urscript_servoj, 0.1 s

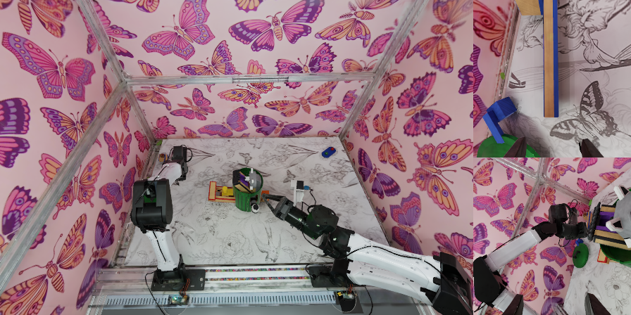R joints 57 52 26 25 5 66, 205 -28 269, 63 78 -1, 31 -26 -92, 50. L joints 2 112 76 -28 -31 1, 446 402 62, 36 51 -78, 22 -86 -46, 46. Camera -105 73 888, 62 0 -78, -2 -100 -1
servoj([0.9907, 0.8990, 0.4540, 0.4351, 0.0947, 1.1438]) # right
rq_move(121) # right
servoj([0.0336, 1.9604, 1.3267, -0.4858, -0.5341, 0.0255]) # left
rq_move(130) # left

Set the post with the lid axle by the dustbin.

rq_move(119) # right
servoj([0.0490, 1.9719, 1.3215, -0.4547, -0.5273, 0.0388]) # left
rq_move(152) # left
